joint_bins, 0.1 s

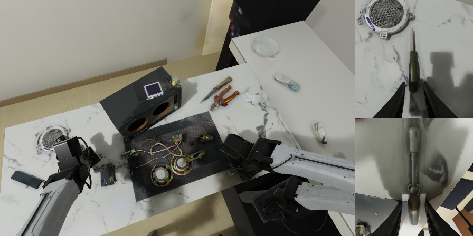R joints 30 80 37 -47 0 110, 163 -212 14, -2 0 -100, -98 -18 2, 46. L joints -4 110 64 -14 -12 -18, 445 315 32, 51 17 -84, 30 -96 -2, 36. Camera 171 40 720, 37 -17 -91, -41 -91 0

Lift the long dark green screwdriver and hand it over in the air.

128 128 128 128 128 128 125 128 127 130 126 128 128 98
